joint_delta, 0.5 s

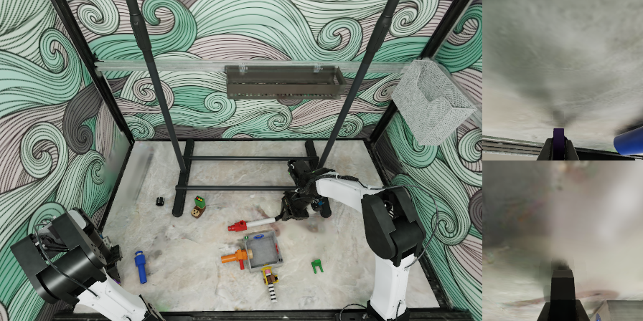R joints 24 118 79 -47 -21 102, 341 -96 33, -6 37 -93, -98 -20 -1, 14. L joints 44 106 59 -68 -6 11, 136 457 30, -37 -22 -90, 51 -86 0, 7. Camera -52 74 844, 63 -1 -78, -1 -100 1

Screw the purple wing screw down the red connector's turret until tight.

R499500500500505501486 L361323446478567412493
